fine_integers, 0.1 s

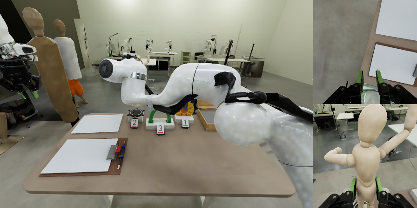R 695 138 328, 92 -18 -36, -19 -98 -1, 39. L 412 559 323, 17 6 -98, 32 -95 0, 26. Camera -87 5 555, 89 0 -46, 1 -100 1
69498,13773,32800,24953,-2501,17176,3875,41216,55889,32315,-30582,-5066,-2691,2646

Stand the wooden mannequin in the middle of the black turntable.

70919,15425,29017,23958,-2669,18037,27,41216,55903,32319,-30579,-5068,-2695,2683
